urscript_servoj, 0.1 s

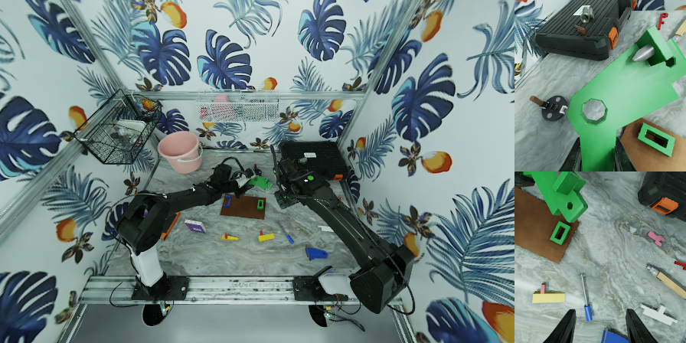R joints 29 82 78 -66 12 4, 291 -182 205, 39 0 -92, 35 -92 15, 48. L joints -26 111 69 10 22 27, 417 -29 123, 46 -73 -51, -89 -43 -17, 27. Camera -56 -61 808, 63 0 -78, 0 -100 0
servoj([0.5050, 1.4238, 1.3631, -1.1499, 0.2084, 0.0744]) # right
rq_move(124) # right
servoj([-0.4459, 1.9376, 1.2009, 0.1773, 0.3890, 0.4681]) # left
rq_move(182) # left

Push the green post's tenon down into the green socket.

servoj([-0.4622, 1.9617, 1.1575, 0.3472, 0.4657, 0.6306]) # left
rq_move(255) # left
